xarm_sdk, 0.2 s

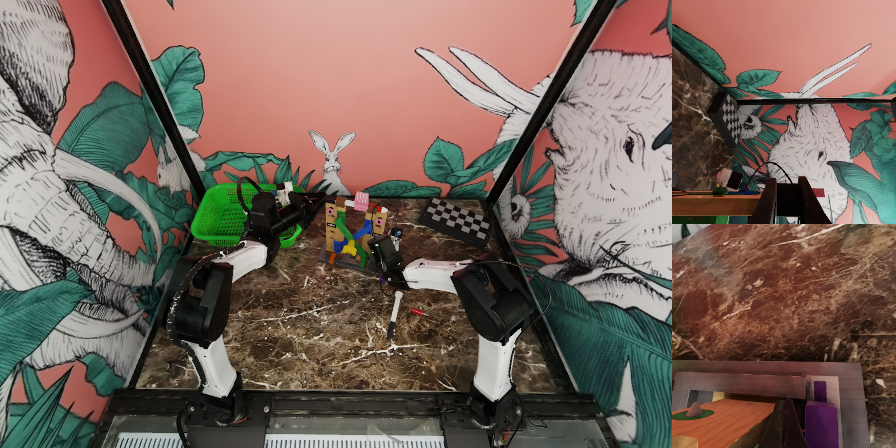R 424 -95 48, 70 3 -72, -23 -94 -26, 0. L 478 91 276, 63 -78 1, -1 0 100, 16. Camera -122 54 879, 64 0 -77, 1 -100 1
right.set_servo_cartesian([424.2, -94.8, 47.9, -160.1, -40.2, -26.7])
right.set_gripper_position(0)
left.set_servo_cartesian([478.3, 91.5, 276.2, 89.6, -0.4, 39.0])
left.set_gripper_position(143)

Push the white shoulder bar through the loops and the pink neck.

right.set_servo_cartesian([424.2, -88.9, 49.8, -158.9, -39.9, -26.6])
left.set_gripper_position(123)
